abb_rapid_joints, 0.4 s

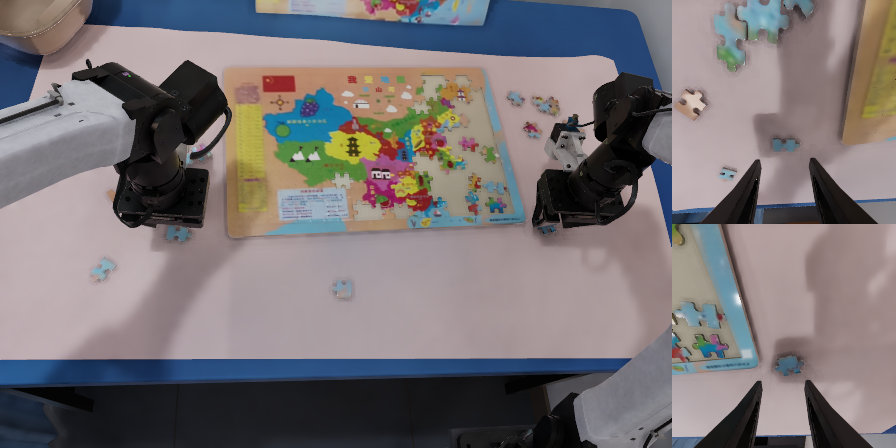R joints -14 109 73 -56 1 -12, 320 -422 32, -3 0 -100, -5 -100 0, 45. L joints -34 118 88 -61 0 -30, 315 120 39, -1 0 -100, -8 -100 0, 51. Camera 15 0 700, 41 -13 -90, -5 -99 12
T_ROB_R: MoveAbsJ [-14.4,108.6,72.8,-56.1,0.5,-11.5], vmax, fine, tool0;
T_ROB_R: g_MoveTo 45.3;
T_ROB_L: MoveAbsJ [-34.5,117.8,87.8,-60.5,0.5,-30.2], vmax, fine, tool0;
T_ROB_L: g_MoveTo 50.7;

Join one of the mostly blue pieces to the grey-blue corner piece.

T_ROB_R: MoveAbsJ [-15.9,109.9,73.9,-54.9,0.0,13.1], vmax, fine, tool0;
T_ROB_R: g_MoveTo 45.1;
T_ROB_L: g_MoveTo 50.0;
